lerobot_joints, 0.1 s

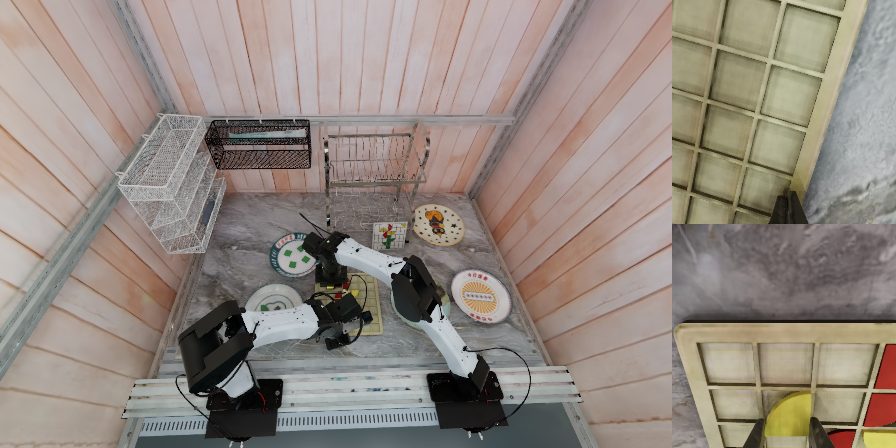R joints 49 140 122 -70 -2 50, 309 66 24, -1 5 -100, -2 -100 -5, 23. L joints -60 90 46 -29 -1 15, 153 40 20, 15 -24 -96, -96 -27 -8, 1. Camera -107 68 892, 62 -3 -78, -3 -100 1
{"right_j1.pos": 49.4, "right_j2.pos": 140.0, "right_j3.pos": 122.3, "right_j4.pos": -70.0, "right_j5.pos": -1.6, "right_j6.pos": 50.4, "right_grip.pos": 26, "left_j1.pos": -60.2, "left_j2.pos": 89.5, "left_j3.pos": 45.7, "left_j4.pos": -29.3, "left_j5.pos": -1.4, "left_j6.pos": 14.9, "left_grip.pos": 1}

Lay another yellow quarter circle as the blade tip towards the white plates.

{"right_j1.pos": 49.3, "right_j2.pos": 139.6, "right_j3.pos": 121.7, "right_j4.pos": -69.4, "right_j5.pos": -1.4, "right_j6.pos": 50.6, "right_grip.pos": 16, "left_j1.pos": -60.0, "left_j2.pos": 92.2, "left_j3.pos": 44.8, "left_j4.pos": -31.6, "left_j5.pos": -0.9, "left_j6.pos": 15.3, "left_grip.pos": 2}
